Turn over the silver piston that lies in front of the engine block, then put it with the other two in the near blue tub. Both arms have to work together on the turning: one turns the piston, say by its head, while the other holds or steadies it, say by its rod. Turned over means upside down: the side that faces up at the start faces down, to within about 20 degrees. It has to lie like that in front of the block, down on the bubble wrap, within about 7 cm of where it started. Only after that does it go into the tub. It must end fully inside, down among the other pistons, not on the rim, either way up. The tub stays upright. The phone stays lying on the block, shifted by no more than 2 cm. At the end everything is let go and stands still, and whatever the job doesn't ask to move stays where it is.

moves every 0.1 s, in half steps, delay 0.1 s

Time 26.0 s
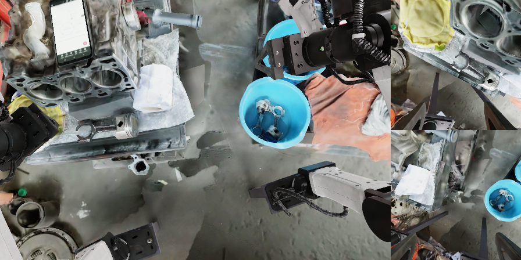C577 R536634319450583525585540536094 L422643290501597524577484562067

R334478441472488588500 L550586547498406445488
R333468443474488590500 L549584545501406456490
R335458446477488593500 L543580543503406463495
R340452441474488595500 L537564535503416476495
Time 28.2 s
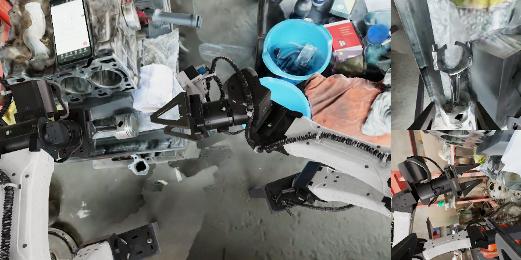C577 R478645288402514487514599498094 L432669297514595528496472596047

R497492503 L500498492
R497492503 L502500492
R497492501 L502500492
R497494501 L502500492
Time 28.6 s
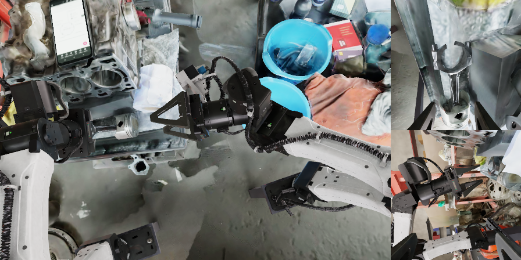C577 R478644289402513488514599498094 L432669297514595528496472596047

R498496499 L502498492
L500498492
L500498494
L500500494
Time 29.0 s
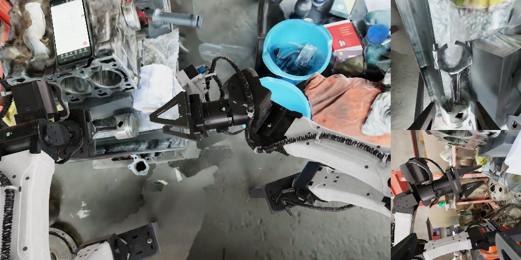C577 R478644289402513488513599499094 L432669297514595528496472596047

L500500494
L500500494
L499500496
L500500494
L499500496
L499500496
L500500494
L499500496
L501506503
L501514511504500501500
L502532520
L503548524
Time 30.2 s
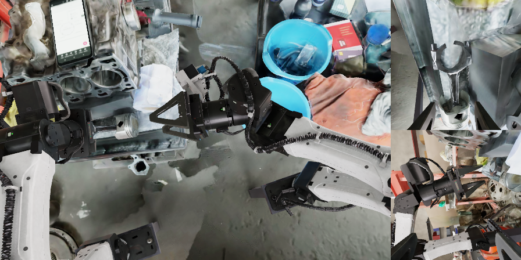C577 R478643289401512488513599499094 L433670298514595529496471596047

L504556526
L504562528
L503562524500498500494
L501558523500498500494
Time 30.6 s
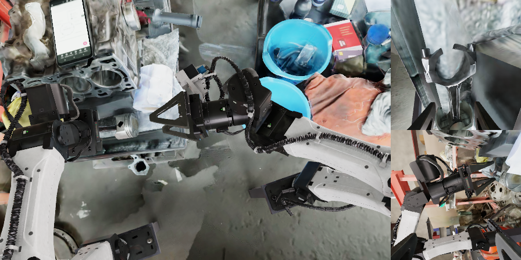C577 R478643289401512488513599499094 L434679301514594530497471596044

L501550517498498499500
L502544513
L502532507496498501500
L501524503
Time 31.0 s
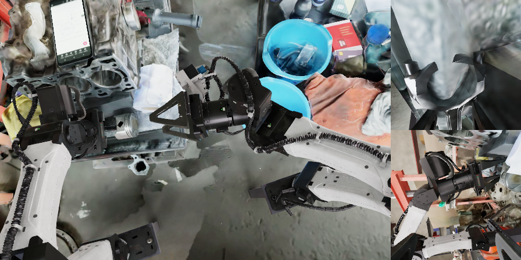C577 R478643289401512488513599499094 L434684302514594530496470595041

L501522498494498500460
L500522494492500500460
L502510488490500499482
L502502480488500498483
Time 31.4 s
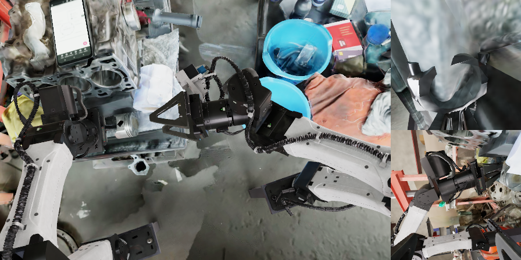C577 R478643289401512488513599499094 L434684303514594530496470595017

L501478471486500498483
L501454463486500498483
L504426453485498500490
L509398457493498502490
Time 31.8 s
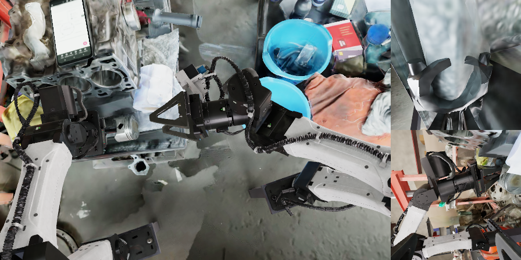C577 R478644289401512488513599499094 L435684297514597522495479598017

L517372466503496505490
L527362469507492504490
L537364463505490504490
L538372460503488503490
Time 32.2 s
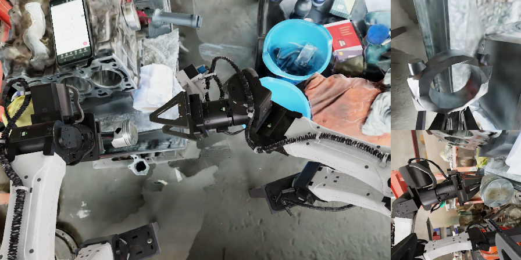C577 R478644289401512488513599499094 L438667293510597523495477597017

L533386468506488502490
L525398481511488499490
L514428490509490499490
L506450495509492499490
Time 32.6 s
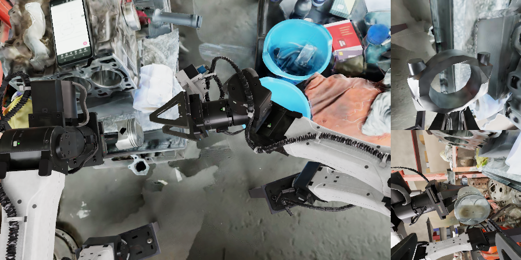C577 R478644289401512488513599499094 L443655289508597525492476597017

L501464498506494500490
L499466502509496499490
L501464504511498499490
L502464507511498499490
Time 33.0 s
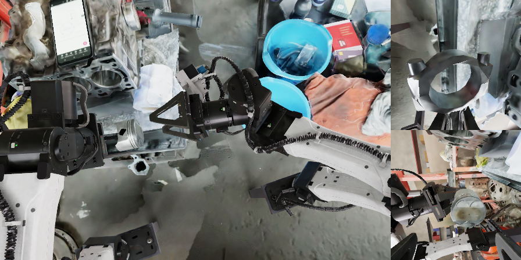C577 R478644289401512488513599499094 L443655288508597523490478597017

L502464507511498499490
L502464507511498499490
L502464507511500499490
L501464509513500500490
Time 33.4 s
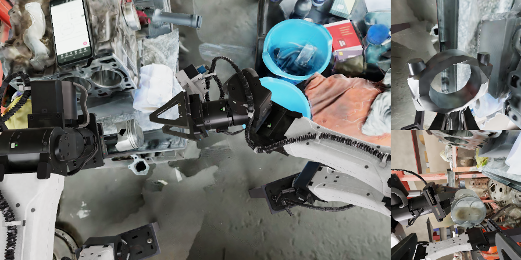C577 R478644289401512488513599499094 L443655288508597523490478597017

L501464509513500500490
L501464509513500500490
L503464509513500500490
R491500501501502503500 L503464509513500500490
R480498502 L502466507511500499490
R461500498503504503500 L502470507509500499490
R446498498503504503500 L500470506509500499490
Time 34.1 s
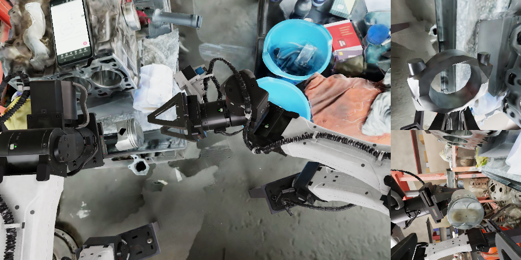C577 R476645288402513488513599498094 L443654288508597524490477597017

R434490496505504506500 L500472506509498499490
R426478502505504510500 L500474506509498499490
R434470504505504512500 L500474506509500499490
R442472505505504512500 L502474507509500499490
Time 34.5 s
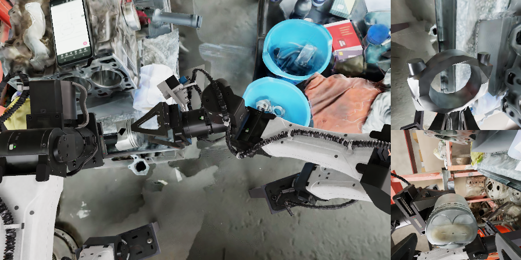C577 R467650285402516487517599497094 L443653288508597524490477597017

R462472507505504510500 L500474506509500499490
R474474509505502510500 L500474506509500499490
R484472510503502509460 L500474506509500499490
R489472509503502509460 L502474507509500499490
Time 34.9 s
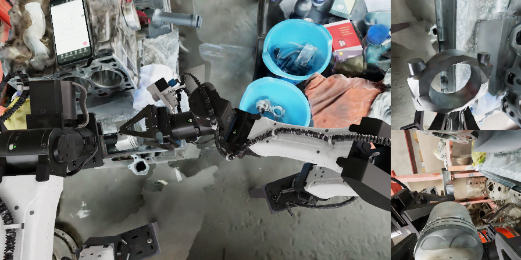C577 R462652285402516487516599498085 L443653288508597524490477597017

R491472508504502508460 L501474509509500499490
R495488509501502503460 L501474511511500499490
R497490510505502504460 L500472519517498499490
R497492510509502505460 L500470525525498500490
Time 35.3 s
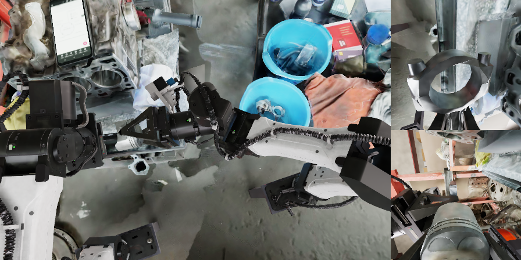C577 R462650285402514487514599499063 L443653288507597524490477597017

R498492508527498506490 L498464533547496504490
R498496508544496507490 L495460542567492506490
R500500506560494508490 L494458544584488506490
R499500510570494510490 L495452549594488507490
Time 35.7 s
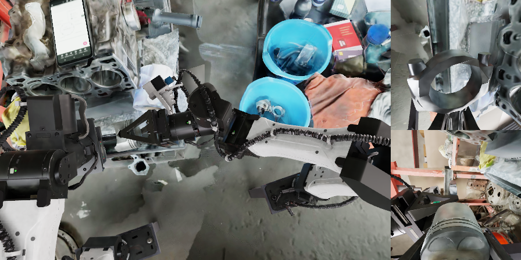C577 R461650284402512486510598518063 L442651287503591542490458590017

R500500513575494509490 L496446551601486507490
R502498515579494510490 L496440551605486508490
R503496518578494512490 L496438547603486507490
R503494518580494513490 L497438543601488507490
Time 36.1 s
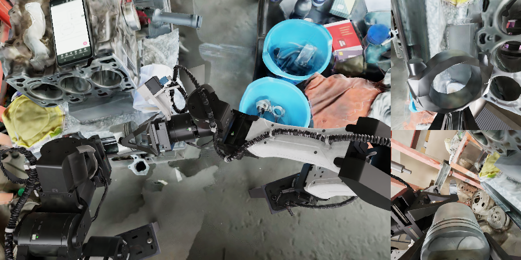C577 R461651284402513484503584555063 L442650286496567574488426566017

R503492518589494516490 L500444540587490504506
R503488516600492517490 L502450534574494504500
R502482515619488521490 L502452532552496502500
R502482513638486522490 L504456526538498499500
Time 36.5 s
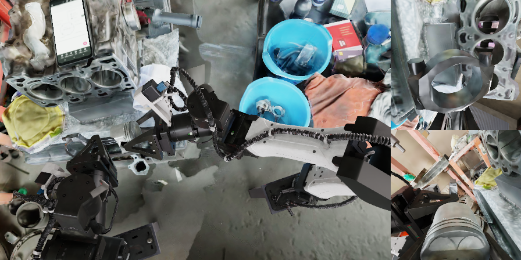C577 R461653285402515485497560580063 L442650286492545589490411544017

R501482511650482524490 L503456524527500500500
R501482511655482526490 L504458522525500500500
R501482509662480526490 L502458521523500499500
R502482507667478528490 L502460521523500499500
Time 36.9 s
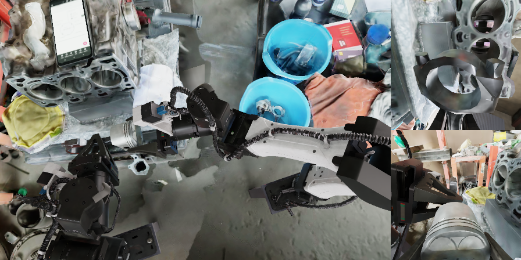C577 R461652288402515486484493599063 L442650287492542591490409541018

R501484504670478526490 L502460520521500498490
R501484504670478526490 L502462520521500498492
R501486504670476526490 L503468518518500497490
R502486501669476524490 L503474516515502498490
